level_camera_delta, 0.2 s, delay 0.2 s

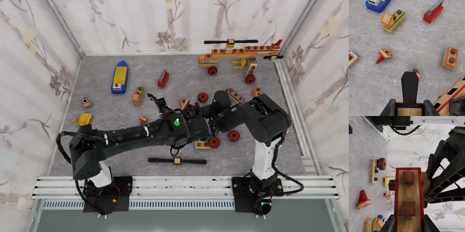R 0 731 369, -96 0 -28, 1 -100 -4, 31. L -53 697 343, -26 68 68, 93 -2 38, 30. Camera 879, -2 88 47, 100 2 0

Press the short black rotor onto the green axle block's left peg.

R501513498496500497469 L499504501501499502470
